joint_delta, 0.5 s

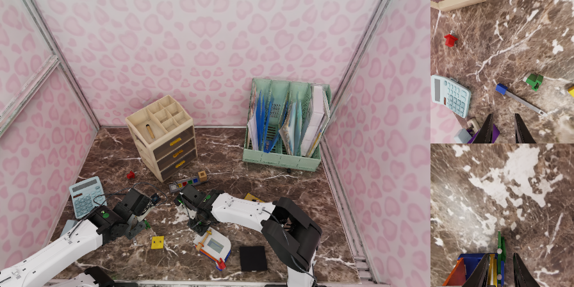R joints 56 106 69 -39 1 -2, 223 13 56, 16 20 -97, 84 -54 3, 32. L joints -33 61 39 -49 -24 18, 218 243 112, 47 18 -87, -62 -63 -47, 26. Camera -103 -57 912, 63 2 -77, 1 -100 -1

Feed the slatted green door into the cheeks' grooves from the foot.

R500500500500500500501 L537616595426559249501
